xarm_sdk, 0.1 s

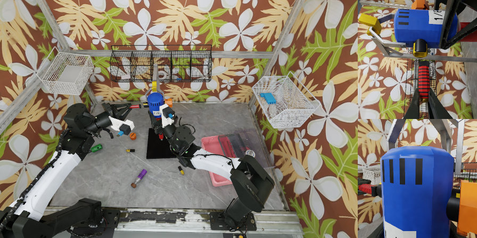R 353 36 352, 79 55 28, 57 -82 -1, 62. L 338 143 383, 69 -73 -3, -7 -2 -100, 13. Camera -127 -66 871, 64 1 -77, 2 -100 0
right.set_servo_cartesian([353.5, 36.5, 352.0, -1.3, -73.8, -143.6])
right.set_gripper_position(558)
left.set_servo_cartesian([338.5, 142.5, 383.3, -91.9, -4.0, -136.4])
left.set_gripper_position(118)

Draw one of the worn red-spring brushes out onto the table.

right.set_servo_cartesian([353.5, 36.6, 352.1, -1.2, -73.8, -143.6])
right.set_gripper_position(453)
left.set_servo_cartesian([327.3, 121.9, 322.3, -101.6, -18.2, -139.5])
left.set_gripper_position(93)
